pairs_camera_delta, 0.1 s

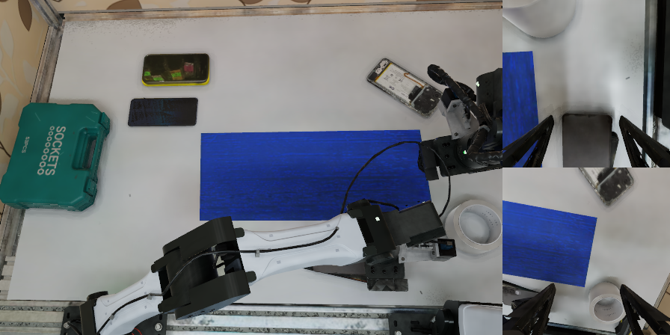R 361 -14 765, 2 13 99, 99 -17 0, 92. L 266 170 799, 42 34 84, -5 93 -36, 93. Camera 847, -6 -37 -93

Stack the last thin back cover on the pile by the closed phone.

R: position x=+0 y=+0 z=+0 grip=+1 | L: position x=+1 y=+5 z=+12 rotation rx=-0.1 ry=-0.7 rz=+0.1
